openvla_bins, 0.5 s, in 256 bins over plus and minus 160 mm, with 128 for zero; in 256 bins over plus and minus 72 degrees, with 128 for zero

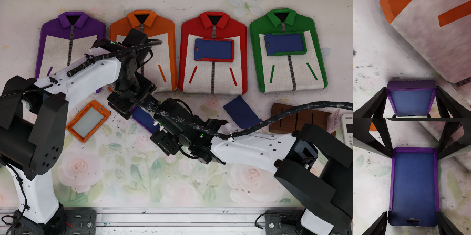R -32 26 885, -43 -9 90, 64 -74 23, 67. L -103 -30 906, 14 40 91, 64 -73 22, 66. Camera 872, -1 -30 -95

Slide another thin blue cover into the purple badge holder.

124 125 129 128 128 128 173 128 128 128 128 128 128 156
